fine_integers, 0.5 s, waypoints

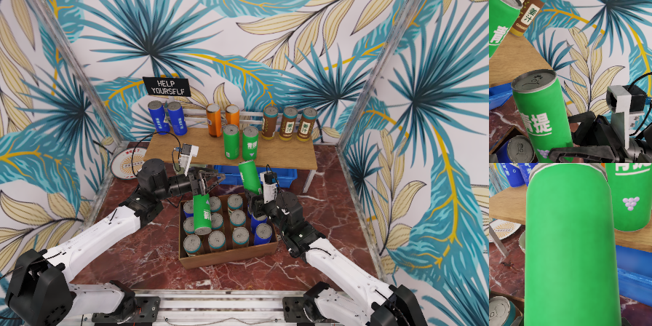R 318 -106 234, 82 51 -26, 47 -86 -19, 56. L 318 13 320, 38 -92 -7, -68 -33 66, 86. Camera -98 -59 896, 63 -2 -78, 0 -100 2
31802,-10585,23420,-21618,-3865,-15609,5645,31788,1305,31977,16827,-3954,9314,8585

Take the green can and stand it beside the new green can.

32009,-9413,28249,-19501,-3960,-16882,4394,32339,874,33012,16534,-3969,9544,8596
